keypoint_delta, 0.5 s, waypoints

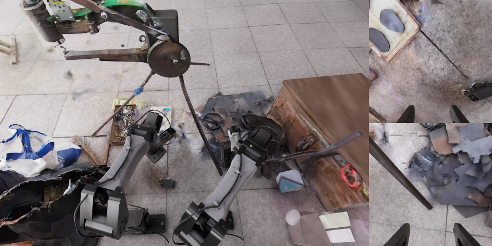R 168 739 319, -11 91 41, 99 8 9, 56. L -136 785 359, 1 98 19, 71 13 -69, 45. Camera 901, -1 84 55, 100 2 0

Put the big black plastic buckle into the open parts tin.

R499500500506501500497499499 L534490434451499455546507486
